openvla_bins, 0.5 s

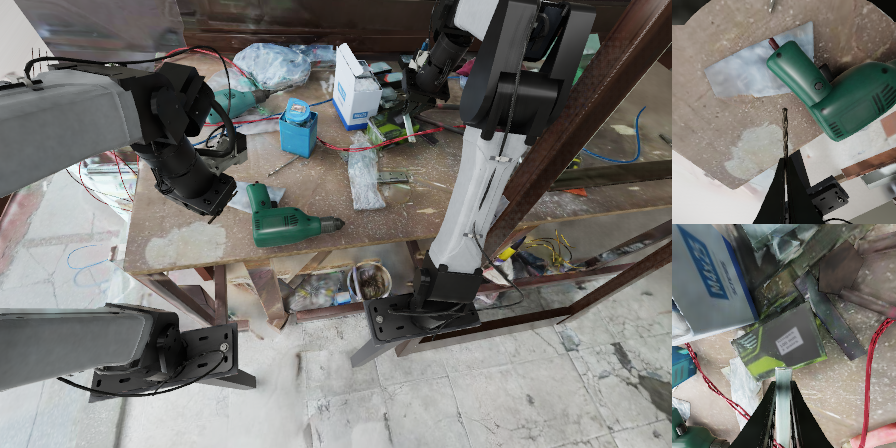R 175 -270 689, -24 37 90, 97 12 21, 15. L -211 -26 504, 0 41 91, 90 39 -17, 4. Camera 525, 9 -52 -85

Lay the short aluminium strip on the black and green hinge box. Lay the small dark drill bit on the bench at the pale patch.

115 122 143 119 151 185 0 106 149 147 132 97 81 0
